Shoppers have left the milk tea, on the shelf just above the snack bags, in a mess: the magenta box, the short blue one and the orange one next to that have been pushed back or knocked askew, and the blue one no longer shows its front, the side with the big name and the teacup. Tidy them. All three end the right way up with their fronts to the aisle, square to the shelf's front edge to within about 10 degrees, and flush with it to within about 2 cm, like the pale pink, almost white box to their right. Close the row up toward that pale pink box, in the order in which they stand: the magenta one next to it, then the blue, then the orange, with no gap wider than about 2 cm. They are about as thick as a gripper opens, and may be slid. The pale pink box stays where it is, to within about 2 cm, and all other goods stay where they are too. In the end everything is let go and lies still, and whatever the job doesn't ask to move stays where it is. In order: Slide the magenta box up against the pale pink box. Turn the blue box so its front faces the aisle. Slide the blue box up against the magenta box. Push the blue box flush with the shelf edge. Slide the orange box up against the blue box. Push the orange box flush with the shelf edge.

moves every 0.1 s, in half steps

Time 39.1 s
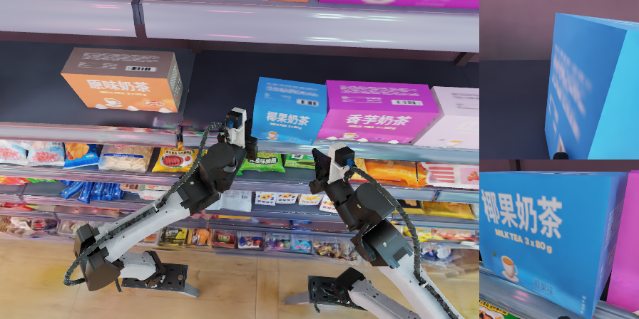C560 R549648336464502593593500536000 L511646357539500592591488461000

L496508504
L496508504
L498508502
L498504502
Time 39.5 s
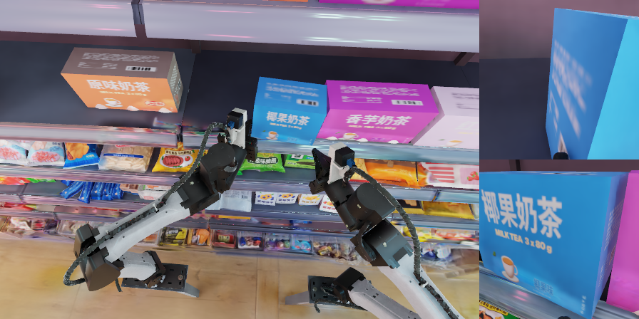C560 R549648336464502593593500536000 L511647357539501592592489462000

hold
hold
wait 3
R494500521 L482498502
R485500539500498500500 L466498503
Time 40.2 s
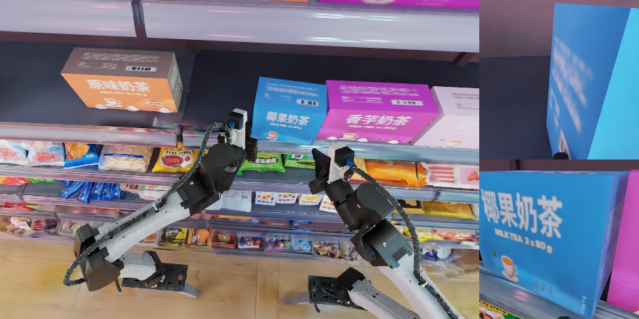C560 R549648336464502593593500536000 L510648357539502592592490462000

R481498558 L444498503
R479488564504498500500 L430494502
R486480547506498501500 L422494501
R496470524510498505500 L420496499500506500500
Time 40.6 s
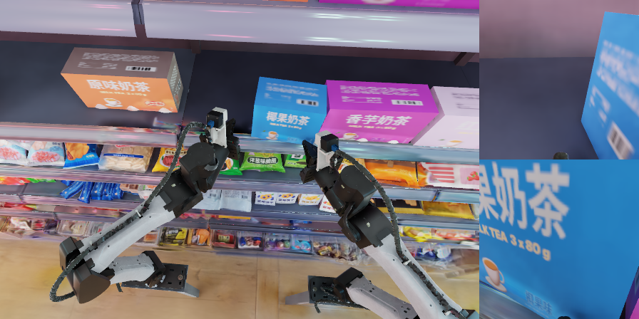C560 R545653345463508593593499537000 L497647358536501593593489464000

R503460512513498507500 L422500499500508500500
R509464513510500505500 L425504496498510502500
R512470519508500503500 L427506496498512502500
R512476523506500503500 L429508496498512502500
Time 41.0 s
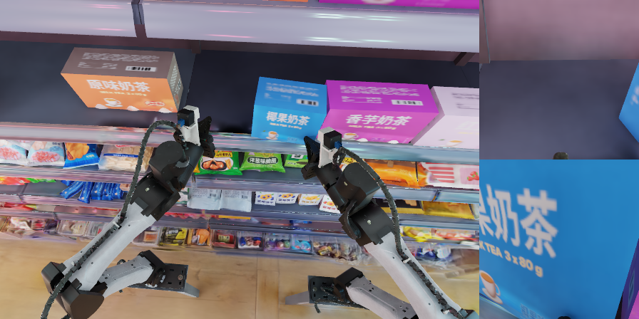C560 R546651347463505593593499537000 L481646358535500594593489465000

R507480517506500503500 L431510496498512502500
R505480512506500503500 L433510496498514502500
R503480508506500503500 L435508495498516502500
R504482496506500501500 L435508493498516502500
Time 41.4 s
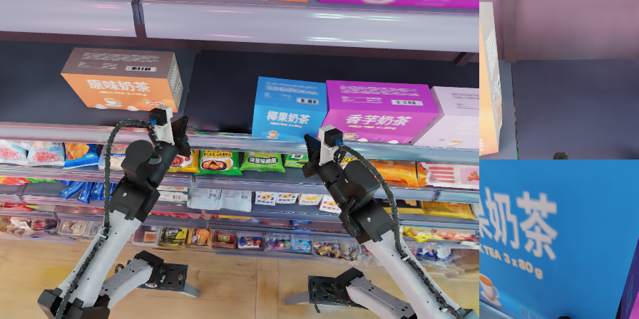C560 R546650348462505592593500538000 L465646359535500594593489466000

R503482484506502501500 L437506493498516502500
R502482474 L439506491498518502500
R507486465 L439506493498518502500
R513496463 L439508493498518502500
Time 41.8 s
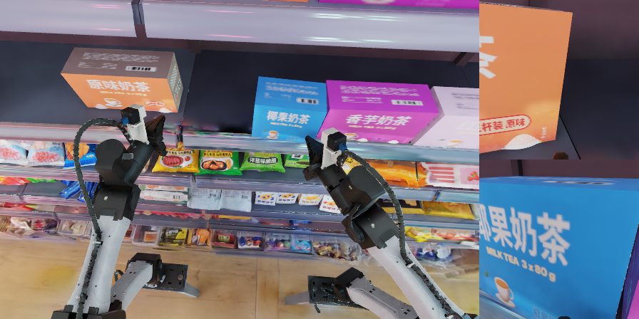C560 R546646344461500592592500539000 L450646359534500594593490466000

R517508466 L441506493498520502500
R515518469496504498500 L441504493498520500500
R514520471494504497500 L440504497498520500500
R514522471494506497500 L440500499500520500500
